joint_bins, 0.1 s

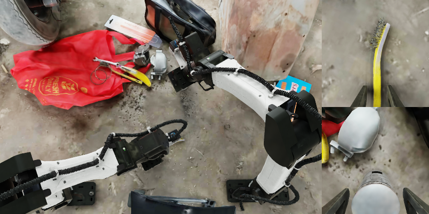R joints 31 113 81 -37 -1 0, 383 -74 56, 30 20 -93, 52 -86 -1, 80. L joints -66 89 38 -12 -1 -2, 138 14 17, 21 -41 -89, -89 -45 0, 30. Camera 32 38 834, 29 -5 -96, -2 -100 4

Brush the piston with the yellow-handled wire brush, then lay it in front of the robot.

128 124 131 122 128 128 218 129 121 132 118 128 129 81
